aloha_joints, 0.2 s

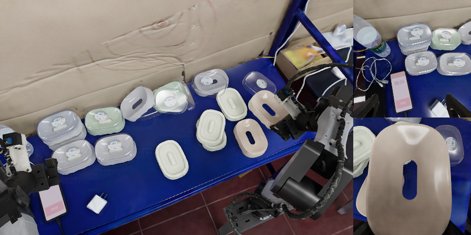R joints -59 77 52 -54 -32 -72, 203 -418 123, 53 13 -84, 27 -96 2, 80. L joints 19 64 60 -48 19 22, 297 297 224, 65 -11 -75, -16 -99 0, 91. Camera -41 45 922, 42 -17 -89, -38 -93 0
[0.339, 1.117, 1.043, -0.837, 0.323, 0.389, 0.97, -1.035, 1.349, 0.902, -0.938, -0.554, -1.263, 0.86]

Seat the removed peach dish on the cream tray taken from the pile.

[0.339, 1.117, 1.043, -0.837, 0.323, 0.389, 0.96, -0.888, 1.193, 0.790, -0.880, -0.467, -1.037, 0.79]
